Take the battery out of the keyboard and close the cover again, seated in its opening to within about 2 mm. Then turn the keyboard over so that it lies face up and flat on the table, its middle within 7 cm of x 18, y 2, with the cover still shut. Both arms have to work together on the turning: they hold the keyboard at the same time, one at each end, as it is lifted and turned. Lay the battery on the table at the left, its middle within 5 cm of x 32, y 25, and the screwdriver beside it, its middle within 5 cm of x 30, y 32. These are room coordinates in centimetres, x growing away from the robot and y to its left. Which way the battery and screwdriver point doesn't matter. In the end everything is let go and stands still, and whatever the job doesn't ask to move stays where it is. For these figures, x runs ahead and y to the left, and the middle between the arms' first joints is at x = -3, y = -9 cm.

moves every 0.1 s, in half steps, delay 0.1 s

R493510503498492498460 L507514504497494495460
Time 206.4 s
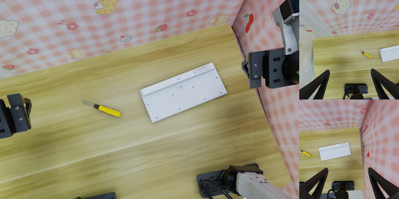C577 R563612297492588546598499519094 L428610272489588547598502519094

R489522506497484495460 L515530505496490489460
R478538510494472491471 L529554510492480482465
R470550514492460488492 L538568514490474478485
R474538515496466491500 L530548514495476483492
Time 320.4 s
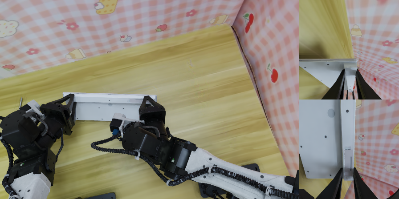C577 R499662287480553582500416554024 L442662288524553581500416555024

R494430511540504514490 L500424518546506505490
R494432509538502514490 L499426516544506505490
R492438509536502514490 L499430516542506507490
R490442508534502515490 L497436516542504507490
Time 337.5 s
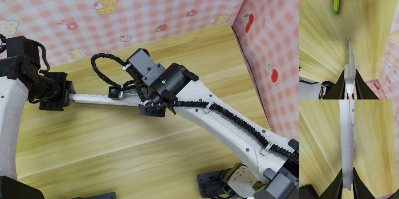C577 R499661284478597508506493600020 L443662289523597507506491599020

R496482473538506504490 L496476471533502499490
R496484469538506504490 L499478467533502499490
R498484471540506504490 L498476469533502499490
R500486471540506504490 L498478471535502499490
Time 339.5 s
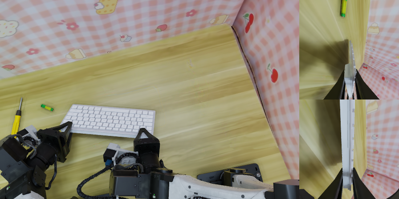C577 R496670263484565574503426567020 L440670268528565571504426567020

R504508493529506508490 L501488504536510505490
R505508495529504508490 L501488506534510505490
R505508495525504505490 L501490506532510505490
R505508495523504505490 L501490506530510504490
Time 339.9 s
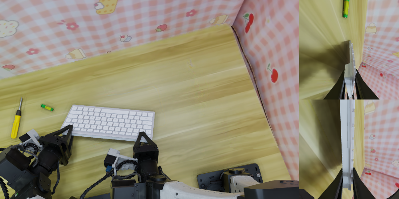C577 R495673261484557580503419558020 L439673266528557577504419558020

R507506495523502505490 L501492506530510504490
R509506498522502504490 L503490507528508504490
R509506496520502504490 L503494505524508503490
R511506496516502503490 L505496503520508502490
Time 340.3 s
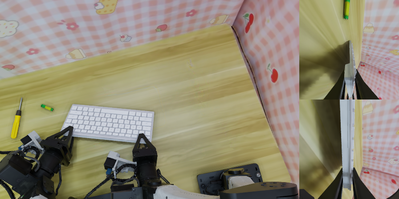C577 R495676261485550585503414551020 L439676266528550582504414551020

R511504496514500503490 L506496501516508501490
R511502496510500502490 L508498500513506499490
R511504494510500500490 L509500496511506498490
R513502495508500502490 L509500496509506498490
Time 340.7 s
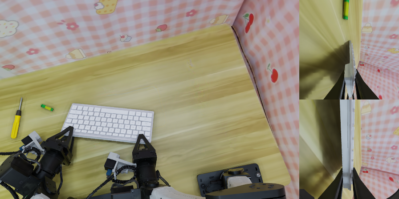C577 R494678260485546587504412547020 L438677266529546584505412547020

R513504495 L509502494505506497490
R513504495 L512506492501504494490
R514502493 L514506493501506494490
R514502493 L514504493501506496490
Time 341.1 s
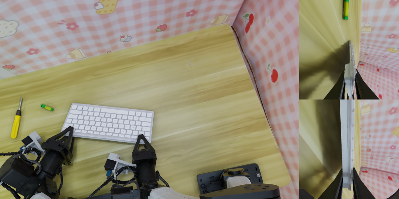C577 R494678260485544588504411545020 L438677266529544585505411545020

R513502495 L514504493501504496490
R513502495 L512504490499504496490
R513502495 L512504490499504496490
R513500495 L512504492499504496490
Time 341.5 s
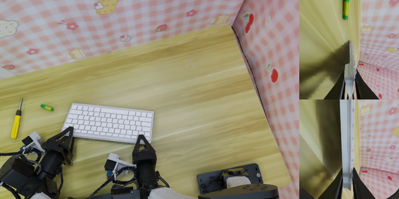C577 R494679260485544589504411545020 L438677266529544585505411545020

R513500497 L514504493499504496490
R511500498 L509502494
R508500500 L507502495
R508500502 L505502497
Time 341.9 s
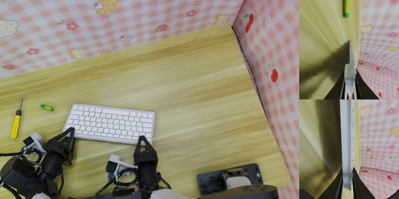C577 R495679259484543589504410544020 L439678265530543585505410544020

R506500501 L505502497
R506500501 L502502498
R504498503 L502500498
hold
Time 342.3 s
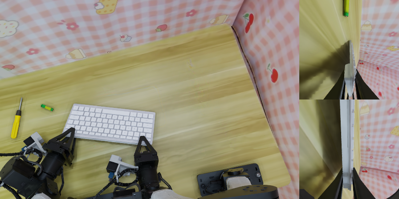C577 R495679259484543589504410544020 L439678265531543585505410544020

hold
hold
hold
R498502498496500499514 L498504498496500499514
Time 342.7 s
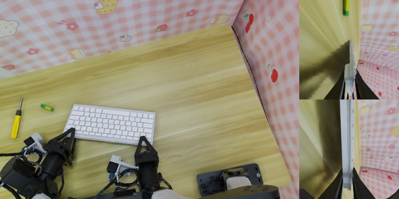C577 R495679259484543589504410544020 L440678265531543585505410544020

R499506496492500500509 L499506496492500498509
R498510491484500501508 L497512493484500501508
R498512491482500500500 L488508498481496502500
R498514491478500499500 L479506502478494506500
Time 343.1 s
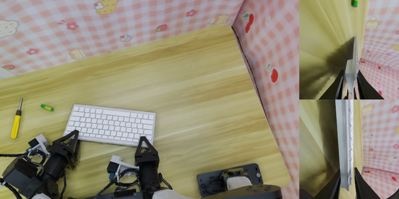C577 R496680258484548586506413549029 L442680262534548581504413549029

R496514491478498499500 L477506501476494507500
R496516489478498497500 L477510501474492507500
R496516489478498497500 L478510499474492507500
R496514491482496496500 L475510501478490508500
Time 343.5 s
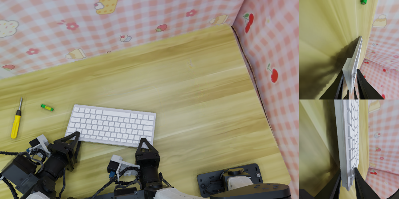C577 R496683256483558580508420560029 L442682261535557575507419558029

R493512492484496499500 L475510501480490506500
R493510494490496498500 L475512503486490507500
R493508496496496497500 L473510504489488506500
R493506494 L471508502491488506500
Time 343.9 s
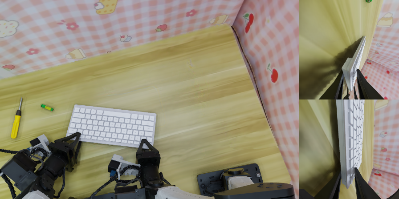C577 R496684255484563576508424565030 L443683261535561571509422562029

R494504491 L471506500491488504500
R495504487 L471506494491488504500
R495504483 L469506490491488502500
R497502477 L466506485491486502500
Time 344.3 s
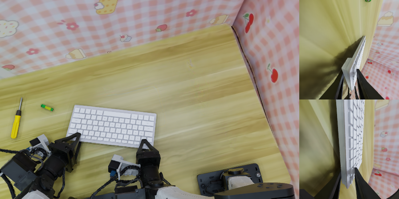C577 R496684255483564575509425565030 L442683260535561571510422562029

R499500473 L465502482491486502500
R501492474 L463496482491488504500
R501486476 L461488484493488505500
R498472479 L460474488494490507500
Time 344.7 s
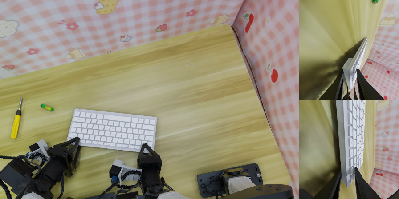C577 R497685251483564574509426566030 L442684256535562570507424564029

R492458480 L465462491496492507500
R487442485 L472446496499494506500
R488436487 L476440497497494504500
R493452492503496495500 L482456498496492499500
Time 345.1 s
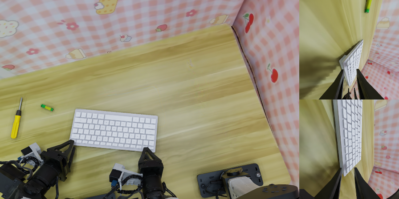C577 R498680249483565574510426567029 L439679254532564570510424564029

R495472495504496493500 L484474501496492497500
R495486497504496493500 L485490501495492497500
R491490496504494493500 L481490504498490500500
R487490495503494495500 L478490508498490500500
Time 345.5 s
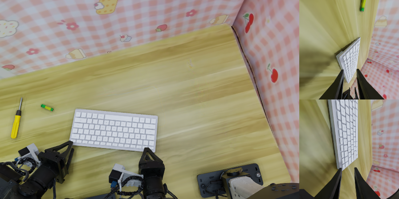C577 R499677249484565574510426567029 L439676253533564569510425565029

R485490495503494496500 L476490507500490502500
R487492495503494496500 L478490508500490502500
R491496496503494495500 L482494507498492502500
R498500500503496495500 L489496504
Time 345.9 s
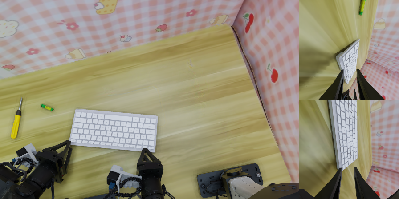C577 R497675248483565574510426567029 L438675254532564570508425565029

R500502502503498495500 L491498502
R502504502 L496498501
hold
hold
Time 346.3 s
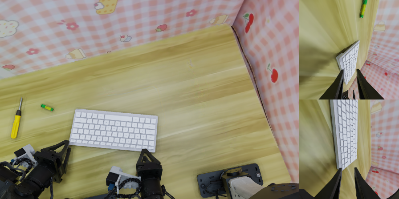C577 R497675248483565574508426566029 L437675254530565570506426567029

hold
hold
hold
hold
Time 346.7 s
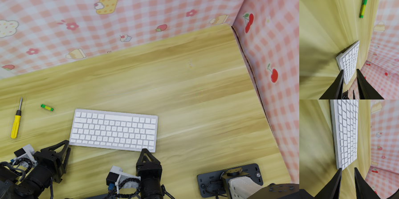C577 R497675248484564575507425566029 L437675254530565570506426567029

hold
hold
hold
hold
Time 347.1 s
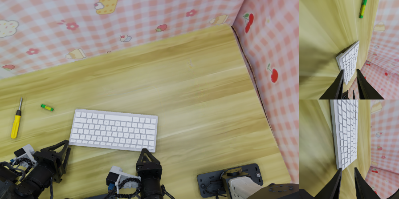C577 R497675248484564575507425566029 L437675254530565570507426567029

hold
hold
hold
hold
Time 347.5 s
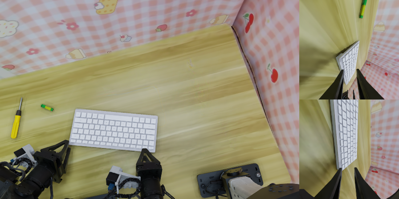C577 R497675248484564575507425566029 L437675254530565570507426567029

hold
hold
hold
hold
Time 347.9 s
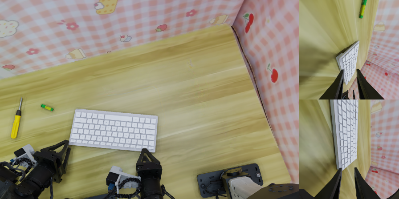C577 R497675248484564575507425566029 L437675254530565570507426567029

done
